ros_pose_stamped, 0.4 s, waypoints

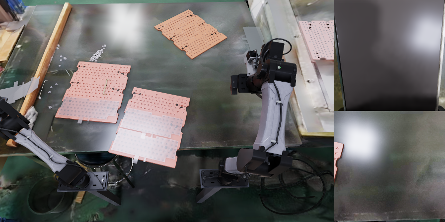R 273 -358 307, 47 -1 -88, -1 -100 0, 92. L 307 743 65, 2 27 -96, 100 9 5, 79. Camera -194 -45 932, 51 -2 -86, -2 -100 1
right_pose: {position: {x: 0.2733, y: -0.3576, z: 0.3066}, orientation: {x: 0.971, y: -0.006, z: 0.240, w: 0.003}}
right_gripper: {position: 0.0920}
left_pose: {position: {x: 0.3066, y: 0.7430, z: 0.0653}, orientation: {x: -0.667, y: -0.732, z: -0.109, w: 0.083}}
left_gripper: {position: 0.0793}

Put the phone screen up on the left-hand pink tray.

right_pose: {position: {x: 0.2733, y: -0.3575, z: 0.3068}, orientation: {x: 0.971, y: -0.006, z: 0.240, w: 0.002}}
left_pose: {position: {x: 0.3160, y: 0.7389, z: 0.1374}, orientation: {x: -0.665, y: -0.720, z: -0.179, w: 0.085}}
left_gripper: {position: 0.0379}
